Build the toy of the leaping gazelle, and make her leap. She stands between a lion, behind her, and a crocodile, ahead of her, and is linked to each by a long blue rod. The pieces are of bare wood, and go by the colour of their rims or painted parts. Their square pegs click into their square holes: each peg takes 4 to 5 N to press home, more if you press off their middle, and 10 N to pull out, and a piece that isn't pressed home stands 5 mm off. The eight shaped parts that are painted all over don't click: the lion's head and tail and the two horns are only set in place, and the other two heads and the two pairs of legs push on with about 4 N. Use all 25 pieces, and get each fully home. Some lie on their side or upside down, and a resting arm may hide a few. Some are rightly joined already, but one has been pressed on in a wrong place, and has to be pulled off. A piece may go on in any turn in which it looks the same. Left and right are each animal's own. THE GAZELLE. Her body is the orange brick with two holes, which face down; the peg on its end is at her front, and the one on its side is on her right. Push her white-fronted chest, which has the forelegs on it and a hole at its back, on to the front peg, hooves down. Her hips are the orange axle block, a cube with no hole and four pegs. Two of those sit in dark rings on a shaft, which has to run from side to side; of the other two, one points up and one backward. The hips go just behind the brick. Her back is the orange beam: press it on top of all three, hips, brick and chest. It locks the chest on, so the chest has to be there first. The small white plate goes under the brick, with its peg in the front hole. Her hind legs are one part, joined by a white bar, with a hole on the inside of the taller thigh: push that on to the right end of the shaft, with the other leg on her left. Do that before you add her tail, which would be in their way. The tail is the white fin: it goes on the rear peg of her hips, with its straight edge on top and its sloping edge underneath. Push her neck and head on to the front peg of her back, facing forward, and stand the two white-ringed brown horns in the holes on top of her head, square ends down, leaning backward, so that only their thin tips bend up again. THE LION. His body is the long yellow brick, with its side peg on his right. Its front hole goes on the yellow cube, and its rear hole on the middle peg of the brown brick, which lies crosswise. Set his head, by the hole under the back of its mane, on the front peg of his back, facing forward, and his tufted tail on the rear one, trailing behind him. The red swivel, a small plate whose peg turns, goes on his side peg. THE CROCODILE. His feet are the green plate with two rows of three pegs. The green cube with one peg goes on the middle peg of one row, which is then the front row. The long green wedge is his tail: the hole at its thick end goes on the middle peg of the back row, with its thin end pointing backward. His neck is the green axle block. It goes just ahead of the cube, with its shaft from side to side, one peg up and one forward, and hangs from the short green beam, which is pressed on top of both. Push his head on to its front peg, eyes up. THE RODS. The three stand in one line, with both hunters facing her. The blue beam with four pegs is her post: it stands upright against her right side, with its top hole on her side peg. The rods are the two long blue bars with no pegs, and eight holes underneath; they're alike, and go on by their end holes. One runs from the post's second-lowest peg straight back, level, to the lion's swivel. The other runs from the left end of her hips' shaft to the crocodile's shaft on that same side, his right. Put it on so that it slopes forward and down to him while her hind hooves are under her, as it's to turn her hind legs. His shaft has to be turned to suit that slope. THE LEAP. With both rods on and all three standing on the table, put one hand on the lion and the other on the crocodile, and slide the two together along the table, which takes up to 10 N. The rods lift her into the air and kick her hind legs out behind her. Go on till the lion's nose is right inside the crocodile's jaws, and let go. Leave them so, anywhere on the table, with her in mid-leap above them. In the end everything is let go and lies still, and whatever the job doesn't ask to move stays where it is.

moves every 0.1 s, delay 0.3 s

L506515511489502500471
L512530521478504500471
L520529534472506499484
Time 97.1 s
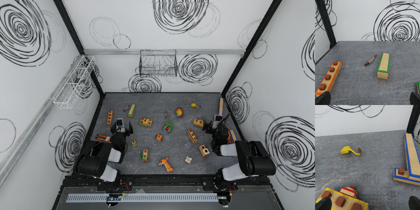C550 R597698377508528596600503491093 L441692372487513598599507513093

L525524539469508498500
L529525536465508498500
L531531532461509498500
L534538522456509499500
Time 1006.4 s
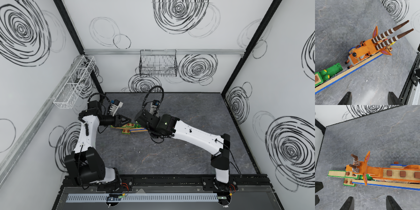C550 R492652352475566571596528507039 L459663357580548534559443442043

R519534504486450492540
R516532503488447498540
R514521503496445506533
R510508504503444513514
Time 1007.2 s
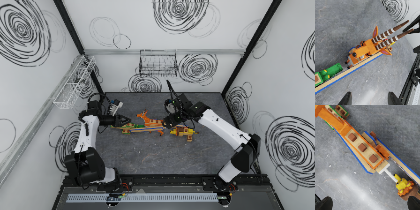C550 R519669358448582523567522571091 L459663357580548534559443442043

R498513513527461517500
R496514513522471514500
R488515507513481510500
R483517501505488506500
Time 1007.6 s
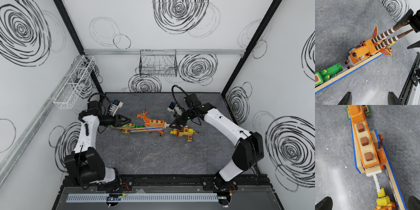C550 R525676363431571514528509596091 L459663357580548534559443442043

R484513499501493504500
R488508499499496503500
R489505498498496503500
R490504498498497503500
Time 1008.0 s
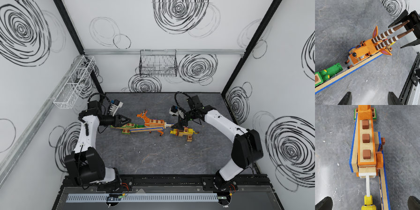C550 R525680365426566512515499599091 L459663357580548534559443442043

R491505498497497503500
R491505498497497503500
R491505497497497502500
R491506497497497502500
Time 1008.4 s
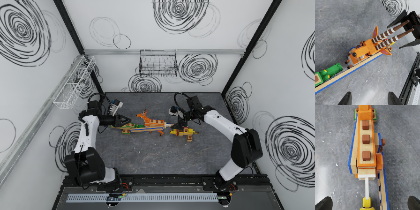C550 R524680365425565513514497599091 L459663357580548534559443442043

R492506497497498502500
R492506497497498502500
R492506497496498502500
R492505497497498502500
R492505498497498502500
R491505497497498502500
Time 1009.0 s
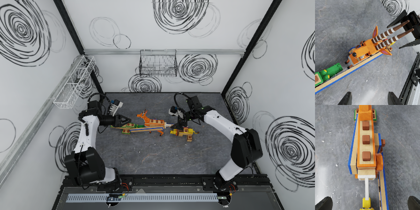C550 R524680365425565512514497599091 L459663357580548534559443442043

R492505497497498502500
R492505497496498502500
R492505497496498502500
R492505497496498502500
R492505497497498502500
R492505497496498502500
R492505497496498502500
R492505497496498502500
R492505497496498502500
R492505497497498502500
R493504498497498502500
R495502499498499502500
R497500500
R497500500
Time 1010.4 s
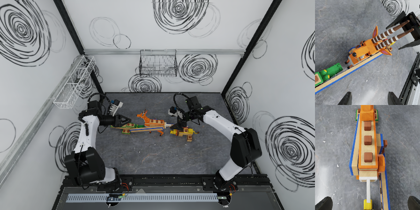C550 R523681365425565510512498599091 L459663357580548534559443442043

R497501500
R497501500
R492506501
R488511501499500501500
R479518502
R476523502499500501500
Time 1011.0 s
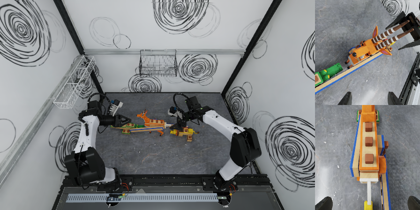C550 R522681365424564510512498599091 L459663357580548534559443442043

R481518504
R484516506
R485513508501503500500
R485513508
